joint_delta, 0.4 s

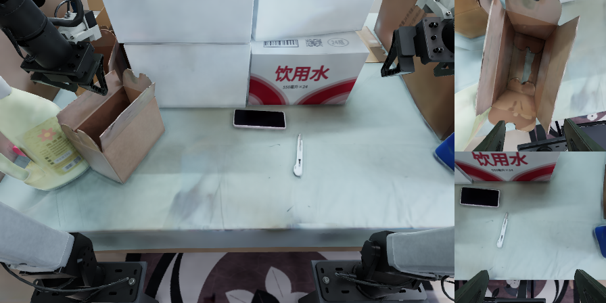R joints -12 77 98 -84 -5 -11, 274 -322 316, 47 -1 -88, 0 -100 1, 92. L joints 2 87 98 -85 4 11, 303 276 262, 28 -6 -96, -18 -98 1, 63. Camera -89 3 558, 61 0 -79, -1 -100 0

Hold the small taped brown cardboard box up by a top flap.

L448569538487486527499
